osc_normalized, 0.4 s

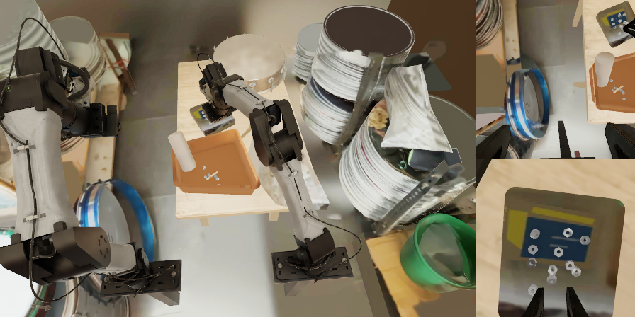R 521 12 47, 37 21 -90, 49 -87 0, 23. L 277 274 306, 47 -1 -88, 1 -100 2, 92. Camera -174 -29 833, 54 -3 -84, -7 -100 -1

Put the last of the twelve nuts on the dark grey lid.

[-0.316, -0.019, 0.391, -0.063, 0.301, -0.240, 0.48, 0.000, 0.000, 0.000, 0.000, 0.000, 0.000, -1.00]
